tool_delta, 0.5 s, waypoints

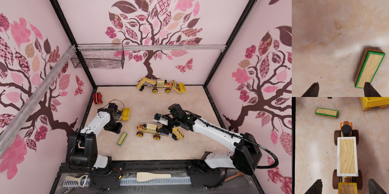R 85 730 342, -69 72 11, 17 2 98, 59. L -223 814 350, 0 100 0, 96 0 -28, 58. Camera 887, 0 77 63, 100 0 0

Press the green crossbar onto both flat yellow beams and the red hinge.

R508504500498502498501 L482547512500501516501
